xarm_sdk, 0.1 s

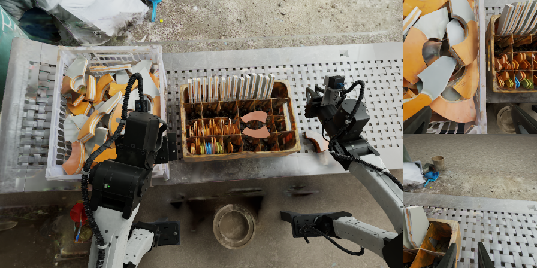R 444 -253 209, 92 9 -39, 10 -99 0, 26. L 276 254 311, 48 1 -87, 0 -100 -1, 94. Camera 139 141 914, 24 -3 -97, -5 -100 2
right.set_servo_cartesian([443.8, -252.9, 208.8, 179.3, -67.1, 6.4])
right.set_gripper_position(234)
left.set_servo_cartesian([276.3, 253.8, 310.5, -179.4, -29.0, -0.3])
left.set_gripper_position(850)

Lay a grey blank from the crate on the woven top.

right.set_servo_cartesian([472.2, -183.5, 221.5, 179.6, -76.6, -0.3])
right.set_gripper_position(228)
left.set_servo_cartesian([276.2, 254.0, 310.6, -179.3, -29.0, -0.3])
